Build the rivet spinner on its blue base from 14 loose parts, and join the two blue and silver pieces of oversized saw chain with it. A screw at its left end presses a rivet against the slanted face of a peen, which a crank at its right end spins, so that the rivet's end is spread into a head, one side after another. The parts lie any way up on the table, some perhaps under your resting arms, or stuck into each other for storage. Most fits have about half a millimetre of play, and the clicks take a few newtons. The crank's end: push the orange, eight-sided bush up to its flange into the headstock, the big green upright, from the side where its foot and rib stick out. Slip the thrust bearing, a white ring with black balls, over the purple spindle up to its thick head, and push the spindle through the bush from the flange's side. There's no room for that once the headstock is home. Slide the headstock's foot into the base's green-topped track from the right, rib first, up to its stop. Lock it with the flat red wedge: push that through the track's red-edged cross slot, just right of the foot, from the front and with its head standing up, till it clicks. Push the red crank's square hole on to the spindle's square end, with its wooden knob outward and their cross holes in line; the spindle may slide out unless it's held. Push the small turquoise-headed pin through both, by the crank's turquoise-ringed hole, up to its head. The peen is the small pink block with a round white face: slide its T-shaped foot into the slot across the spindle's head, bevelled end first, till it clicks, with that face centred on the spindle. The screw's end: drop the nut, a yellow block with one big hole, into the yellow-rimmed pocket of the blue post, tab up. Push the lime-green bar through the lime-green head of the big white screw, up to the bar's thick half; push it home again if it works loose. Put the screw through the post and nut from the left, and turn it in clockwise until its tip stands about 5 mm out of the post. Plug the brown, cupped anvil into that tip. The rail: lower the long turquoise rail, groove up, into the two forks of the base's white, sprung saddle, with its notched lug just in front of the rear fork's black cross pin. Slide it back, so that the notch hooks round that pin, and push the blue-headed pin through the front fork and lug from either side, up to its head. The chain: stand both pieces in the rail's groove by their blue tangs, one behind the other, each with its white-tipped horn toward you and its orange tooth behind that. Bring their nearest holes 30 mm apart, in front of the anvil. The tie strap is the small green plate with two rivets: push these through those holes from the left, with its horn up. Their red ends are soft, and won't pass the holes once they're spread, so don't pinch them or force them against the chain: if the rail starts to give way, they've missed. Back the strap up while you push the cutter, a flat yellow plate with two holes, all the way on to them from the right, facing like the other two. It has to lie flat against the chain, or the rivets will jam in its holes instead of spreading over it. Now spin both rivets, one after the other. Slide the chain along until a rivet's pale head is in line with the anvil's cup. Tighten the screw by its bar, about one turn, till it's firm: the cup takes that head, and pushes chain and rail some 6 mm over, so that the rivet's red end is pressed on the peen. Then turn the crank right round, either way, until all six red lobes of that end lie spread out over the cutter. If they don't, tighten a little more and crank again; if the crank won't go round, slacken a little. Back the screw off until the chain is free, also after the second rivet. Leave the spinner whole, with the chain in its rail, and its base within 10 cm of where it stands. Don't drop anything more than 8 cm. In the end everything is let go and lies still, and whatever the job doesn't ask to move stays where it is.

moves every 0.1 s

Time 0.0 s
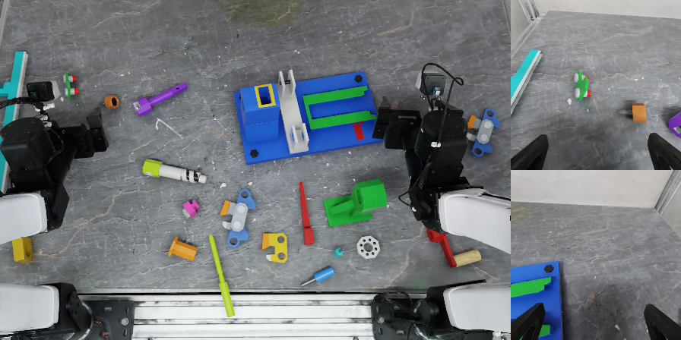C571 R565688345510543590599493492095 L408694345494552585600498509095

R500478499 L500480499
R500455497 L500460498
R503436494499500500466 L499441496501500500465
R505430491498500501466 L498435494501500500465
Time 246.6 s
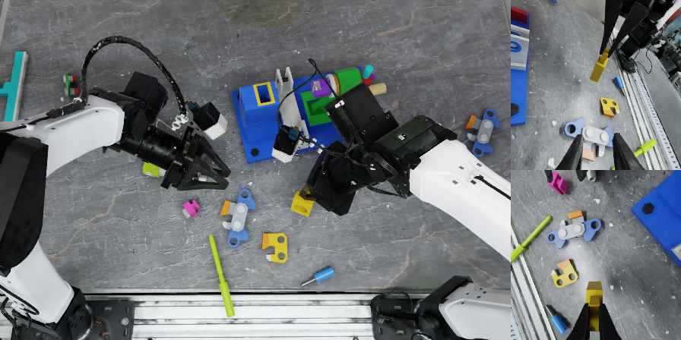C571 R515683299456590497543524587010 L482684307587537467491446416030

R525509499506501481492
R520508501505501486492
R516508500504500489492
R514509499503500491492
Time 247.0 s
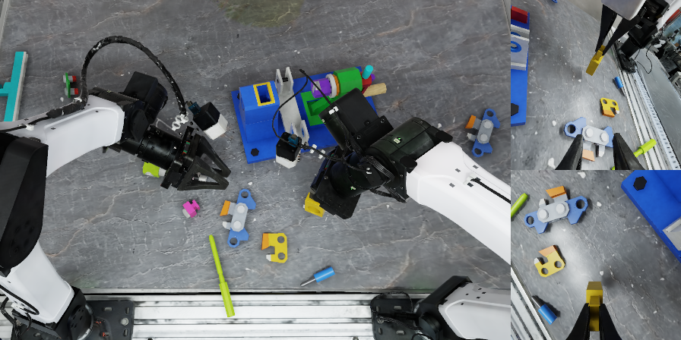C571 R519685300468595500545515588010 L482684307587537467491446416030

R513510497502500492492
R512510497502500492492
R510509498502500493492
R509508499502500494492
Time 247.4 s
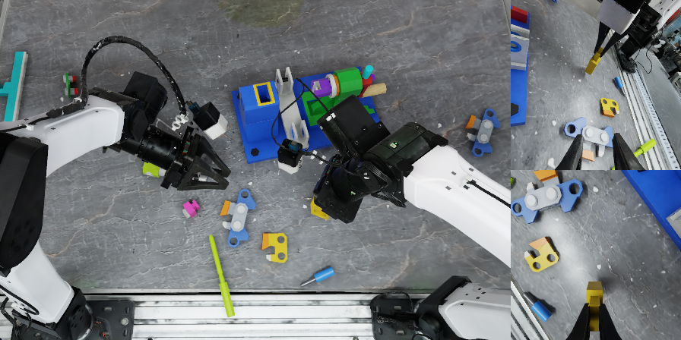C571 R521688299473596501546512588010 L482684307587537467491446416030

R507506500502500495492
R506504501502500496492
R504502501502500497492
R504502500
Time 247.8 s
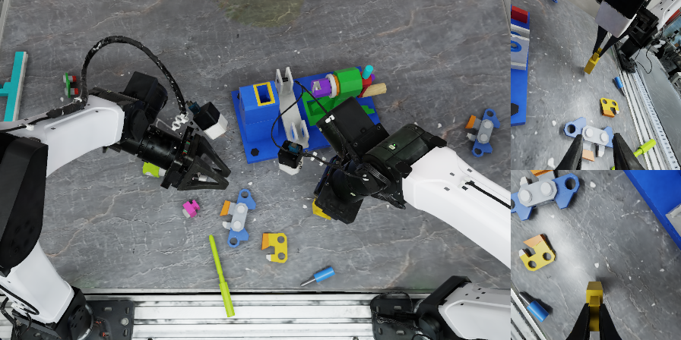C571 R522689299475597502546510588010 L482684307587537467491446416030

R504502500
R504502499
R504502499
R502501500
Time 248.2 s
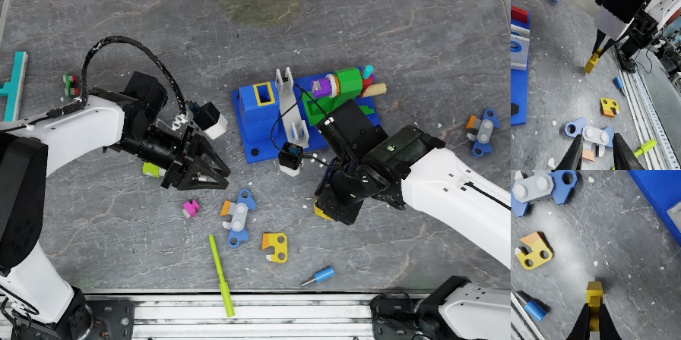C571 R523689298477597502546509588010 L482684307587537467491446416030

hold
hold
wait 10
R500502500500499499492
R500505500500498498492
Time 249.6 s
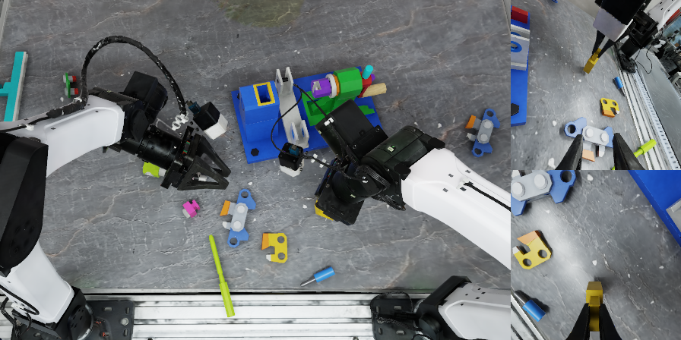C571 R523690298477597503546508588010 L482684307587537467491446416030

R500508500501497497492
R501510500501496496492
R502513500500495495492
R503516499500495494492
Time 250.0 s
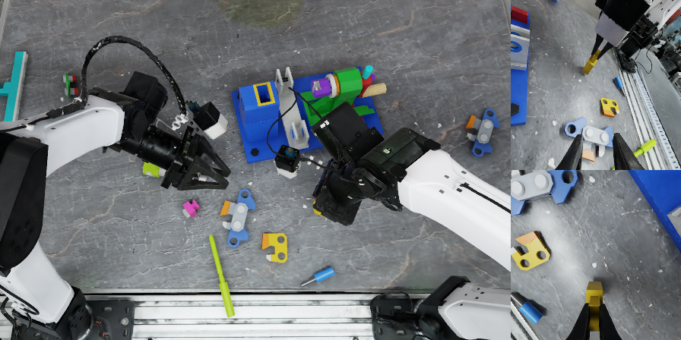C571 R522691299479598504544506590010 L482684307587537467491446416030

R503515499499496495492
R503511499499497496492
R503508500499498497492
R503507499499499497492
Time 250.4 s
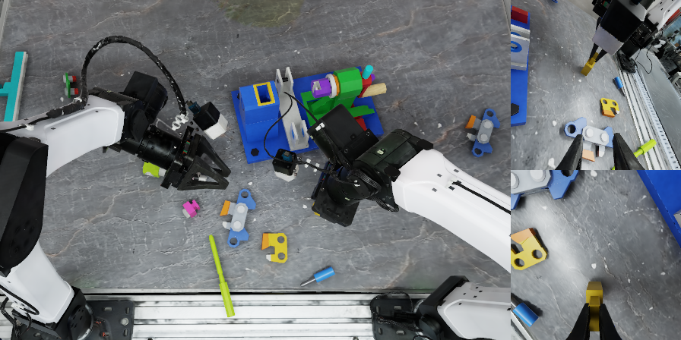C571 R522692299480598504542505591010 L482684307587537467491446416030

R503507499499499497492
R503507499499499497492
R500500500500500500492
hold
R500499500
hold
R500499500500500500524
R500499500500500500524
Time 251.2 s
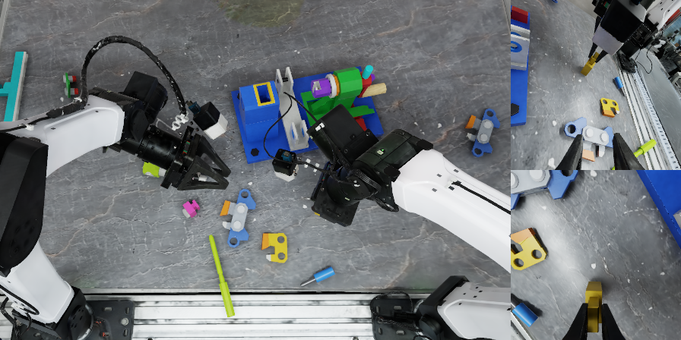C571 R522692299480598504542505591023 L482684307587537467491446416030

R500499500500500500519
hold
hold
hold
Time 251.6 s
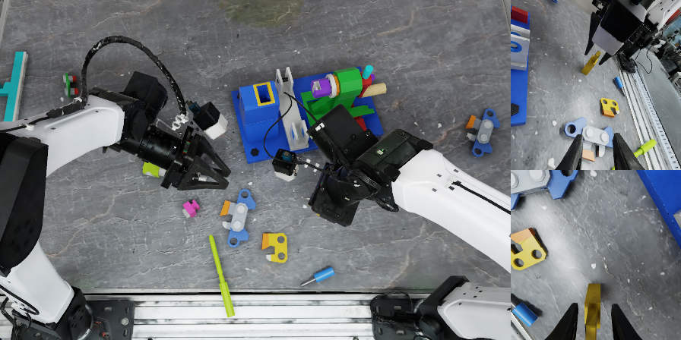C571 R522692299480598504542505591032 L482684307587537467491446416030

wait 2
R504486499
R507472498
R510469498502499504500
R513473497505498509500
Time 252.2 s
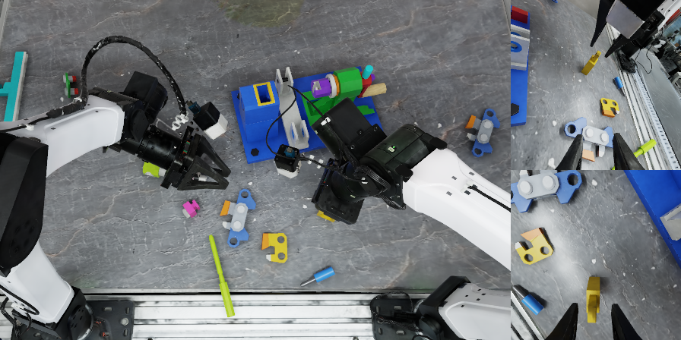C571 R523685299478597507541503591032 L482684307587537467491446416030

R515488494505496514500
R514500491505494517500
R510508492505492519500
R505507495508491522500
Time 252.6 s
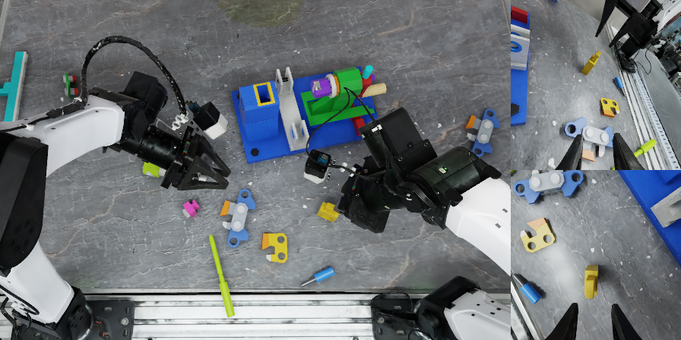C571 R530685296465593511539504592032 L482684307587537467491446416030

R498502499507492518500
R495499501508492518500
R494498502508492517500
R498502499507492517500
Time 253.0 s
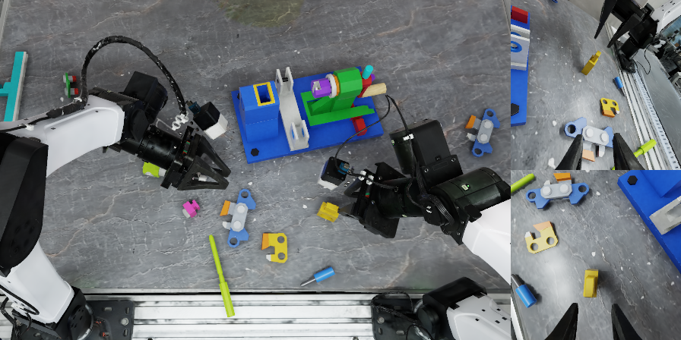C571 R532686296451586515535503594032 L482684307587537467491446416030

R500501499507493517500
R499500499508492517500
R498499498508492517500
R496498498507493515500
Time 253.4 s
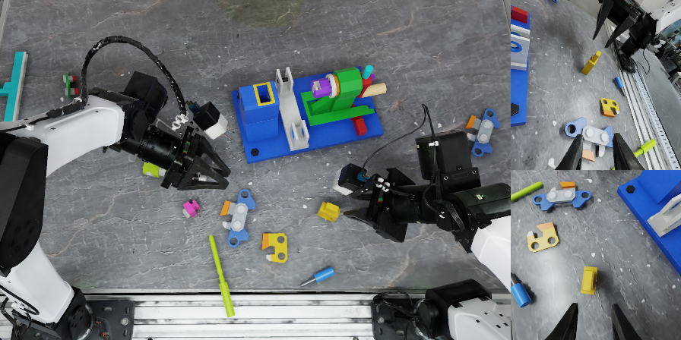C571 R534688295440578518531502595032 L482684307587537467491446416030

R494496498506494511500
R493496499504495508500
R495496499503496506500
R496498499501498505500
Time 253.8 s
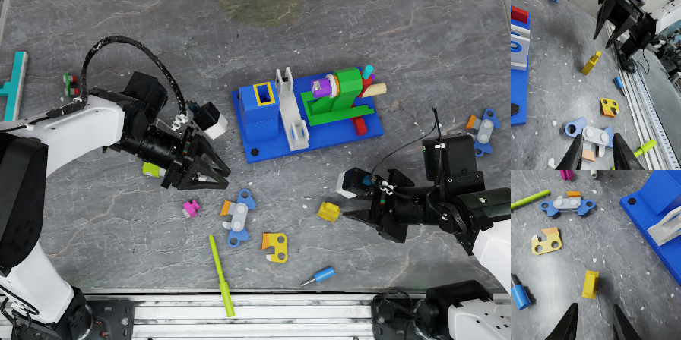C571 R533687295435574519528500596032 L482684307587537467491446416030

R497499499500499504500
R498500499500499503500
hold
hold
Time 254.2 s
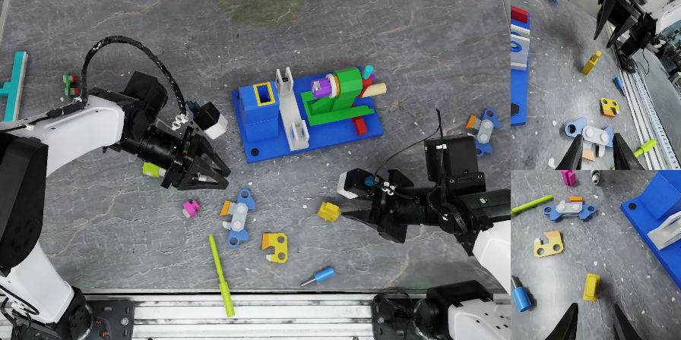C571 R532687295433572519527500596032 L482684307587537467491446416030

hold
hold
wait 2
R496505499499505500500
R492509499499509499500
